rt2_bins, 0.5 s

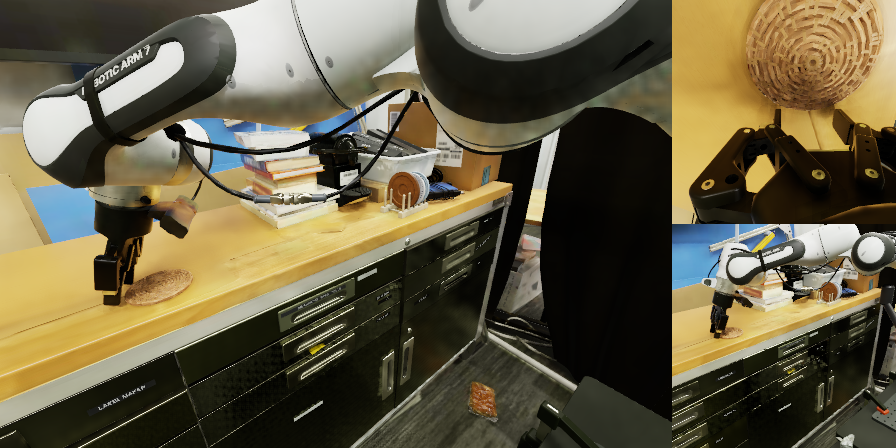R 697 449 357, 7 32 -94, -97 25 1, 61. Camera 158 338 626, 78 -50 -38, -55 -83 -4

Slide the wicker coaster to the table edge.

0 120 85 127 128 127 98 80
